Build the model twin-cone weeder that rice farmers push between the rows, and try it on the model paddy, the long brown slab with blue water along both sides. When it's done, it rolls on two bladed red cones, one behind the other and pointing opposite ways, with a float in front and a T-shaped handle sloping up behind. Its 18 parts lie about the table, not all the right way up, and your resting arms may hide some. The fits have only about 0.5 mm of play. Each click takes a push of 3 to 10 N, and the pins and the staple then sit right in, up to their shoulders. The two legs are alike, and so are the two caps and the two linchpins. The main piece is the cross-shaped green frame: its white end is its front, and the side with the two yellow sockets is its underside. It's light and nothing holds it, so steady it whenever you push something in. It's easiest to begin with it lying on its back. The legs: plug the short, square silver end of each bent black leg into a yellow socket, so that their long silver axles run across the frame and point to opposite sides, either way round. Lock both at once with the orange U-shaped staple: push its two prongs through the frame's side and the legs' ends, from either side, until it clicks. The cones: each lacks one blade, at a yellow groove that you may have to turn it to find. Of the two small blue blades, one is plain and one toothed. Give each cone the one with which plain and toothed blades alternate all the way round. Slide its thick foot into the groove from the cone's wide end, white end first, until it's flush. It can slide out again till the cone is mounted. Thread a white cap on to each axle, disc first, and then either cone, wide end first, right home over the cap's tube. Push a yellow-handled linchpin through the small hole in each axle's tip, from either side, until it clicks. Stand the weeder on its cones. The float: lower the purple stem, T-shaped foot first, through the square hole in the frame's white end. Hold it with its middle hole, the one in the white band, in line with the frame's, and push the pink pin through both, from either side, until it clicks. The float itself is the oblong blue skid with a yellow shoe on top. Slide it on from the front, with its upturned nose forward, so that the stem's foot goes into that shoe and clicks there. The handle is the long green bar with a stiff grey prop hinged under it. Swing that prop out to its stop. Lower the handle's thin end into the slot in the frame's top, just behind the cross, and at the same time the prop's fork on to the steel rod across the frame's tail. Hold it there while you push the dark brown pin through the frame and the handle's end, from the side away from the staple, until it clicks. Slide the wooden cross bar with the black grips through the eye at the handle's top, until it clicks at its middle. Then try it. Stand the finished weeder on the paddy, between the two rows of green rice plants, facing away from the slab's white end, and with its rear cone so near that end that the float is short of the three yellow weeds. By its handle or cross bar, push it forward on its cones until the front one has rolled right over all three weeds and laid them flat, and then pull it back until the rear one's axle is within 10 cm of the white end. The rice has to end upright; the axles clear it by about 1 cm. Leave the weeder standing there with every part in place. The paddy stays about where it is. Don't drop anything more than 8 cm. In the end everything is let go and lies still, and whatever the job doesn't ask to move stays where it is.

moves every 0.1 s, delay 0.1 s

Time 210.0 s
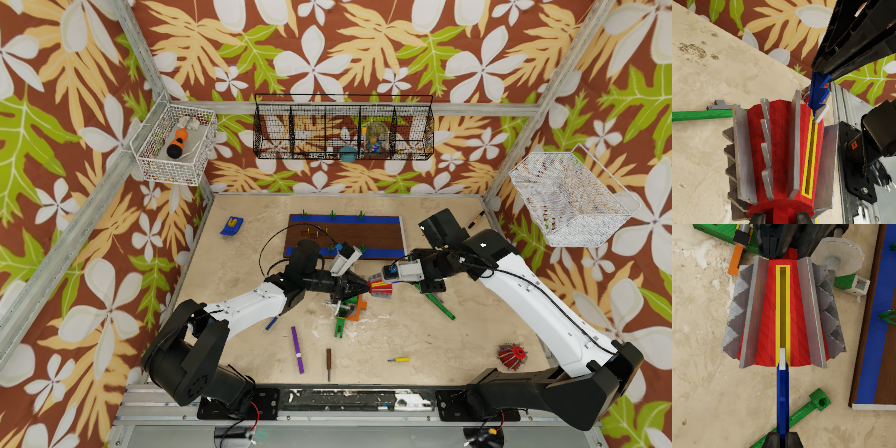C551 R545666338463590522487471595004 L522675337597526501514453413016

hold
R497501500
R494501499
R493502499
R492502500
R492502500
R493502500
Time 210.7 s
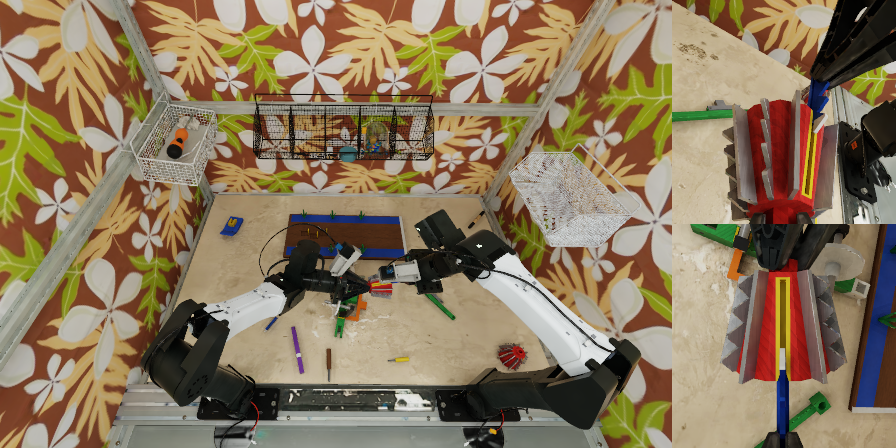C551 R543667337463590522486471595004 L522675337597526501514453413016

R493502500
R492502500
R492502500
R492502500
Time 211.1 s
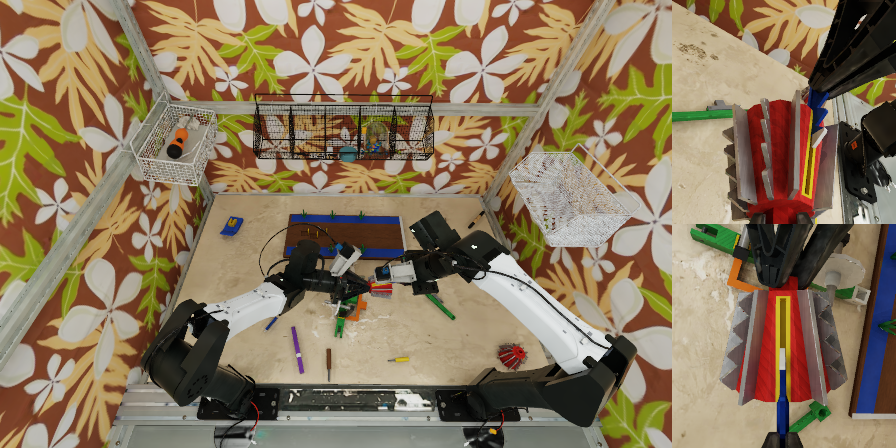C551 R540668337463590522486471595004 L522675337597526501514453413016

R492502500
R493502500
R493502500
R492502500
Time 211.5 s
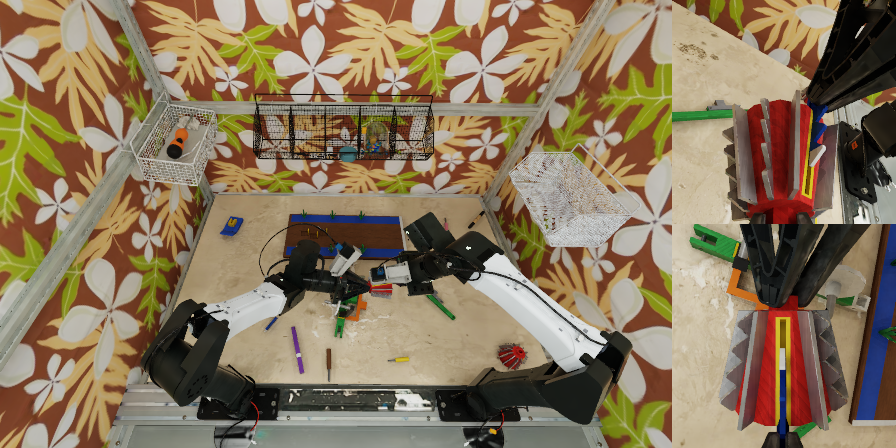C551 R538668337463590522486471595004 L522675337597526501514453413016

R493501499
R495501500
R495500500
R495500500
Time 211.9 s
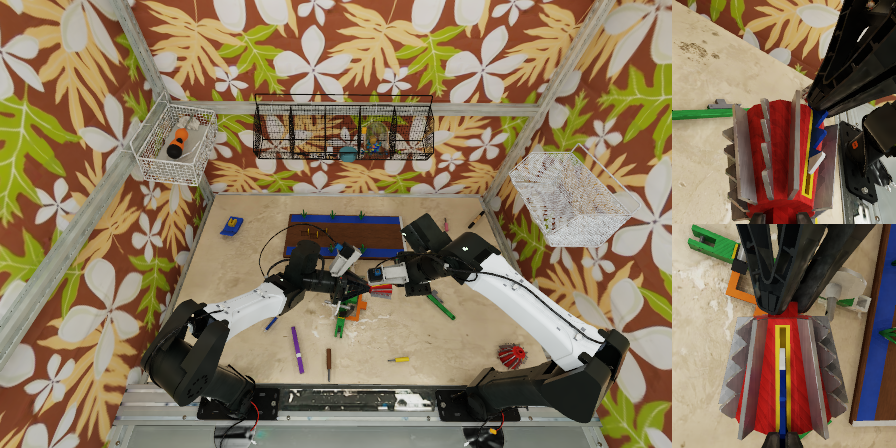C551 R537669337464591523487471595004 L522675337597526501514453413016

R495500500
R495500500
R495500500
R495500500
R496500500
R496500500
R496500499
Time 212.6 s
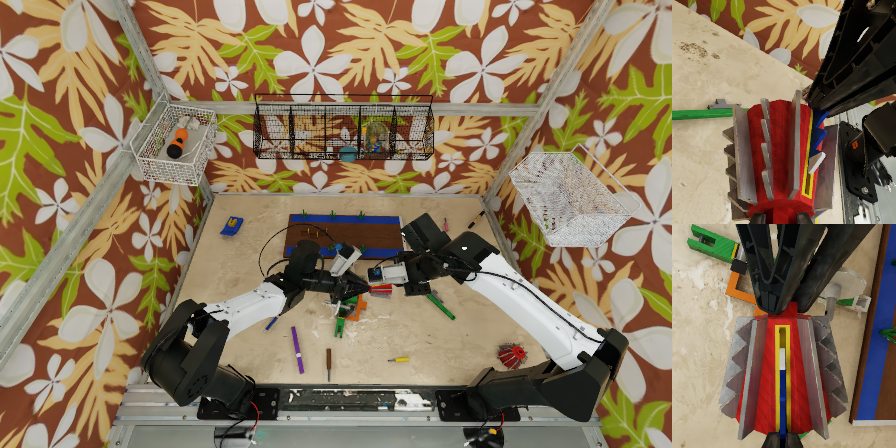C551 R537668337465591523487471595004 L522675337597526501514453413016

R498500500500500501514
R500500500500500500508
R503499500500500500505
R509499500
R514498500
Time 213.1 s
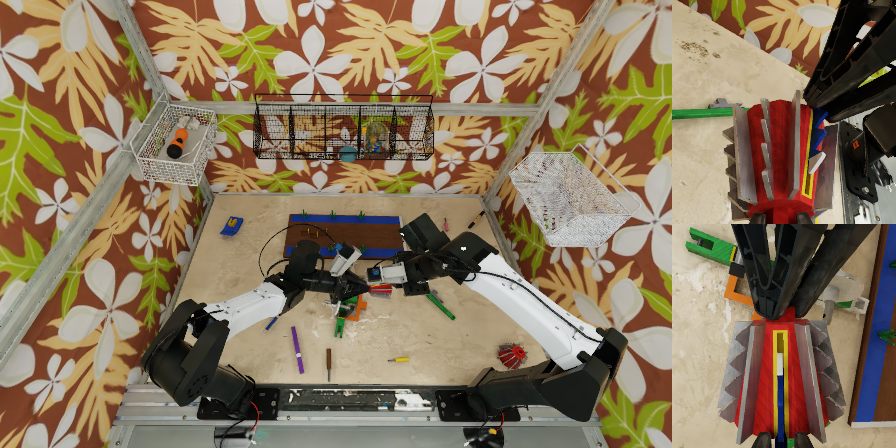C551 R537668337464590523487471595012 L522675337596526502514452413016

R518497500
R519497499
R518496497
R514496495
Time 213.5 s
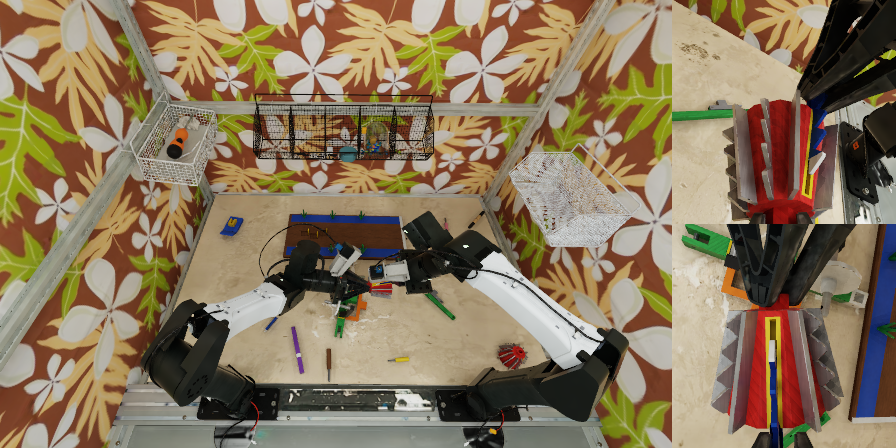C551 R539669338465591523488472595012 L522675337597526502514453413016

R512495495
R510495494500498500488
R510495494500498500488
R509494497
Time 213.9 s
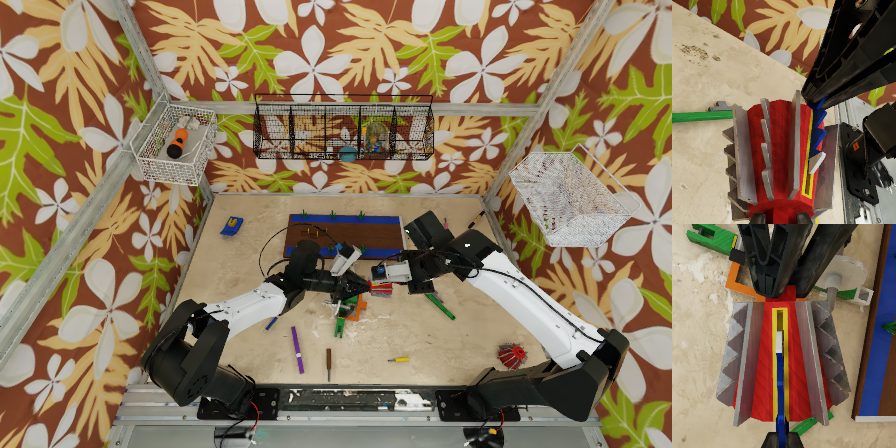C551 R540669338465591521487473595005 L522675337597526502514453413016

R510494497
R510494497
R508495497
R507495497
R504496497
R501496496
R499497497
R496497497
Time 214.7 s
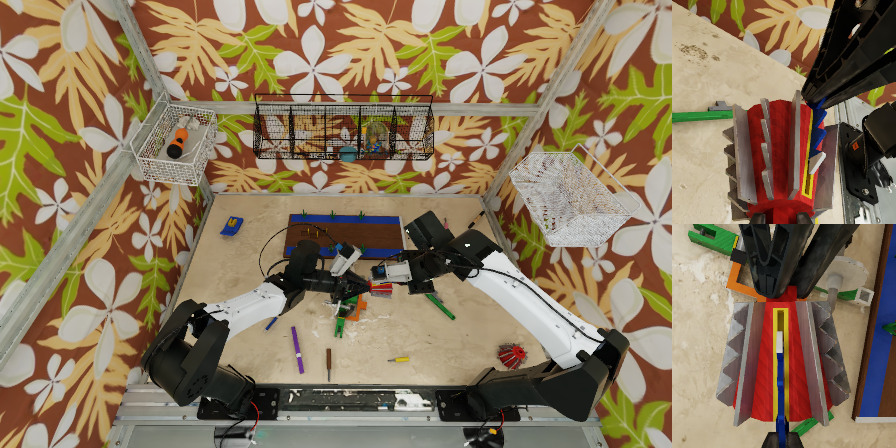C551 R540669338465591521487473595005 L522675337597526501514453413016

R496497498
R494497499
R491498499
R491498499 L500499502
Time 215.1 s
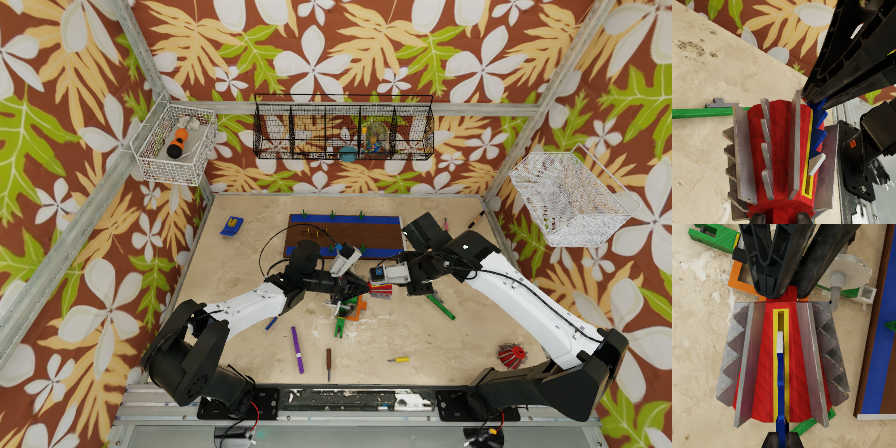C551 R539669337467592522488473595005 L522675336597526500513452413016

R492497500501498502497 L501499502
R493497500501498503497 L501499502
R493497501501498503497 L502499502
R493497501501498503497 L502499502
